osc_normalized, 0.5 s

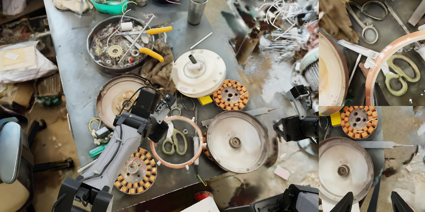R 223 -357 151, 41 15 -90, -1 -99 -17, 60. L 356 5 73, 20 -38 -90, -84 -54 5, 13. Camera 77 84 924, 37 -11 -92, -28 -96 0

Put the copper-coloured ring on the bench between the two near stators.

[0.000, 0.000, 0.000, 0.000, 0.000, 0.000, -0.30, -0.003, -0.001, -0.076, 0.002, -0.005, -0.005, 1.00]
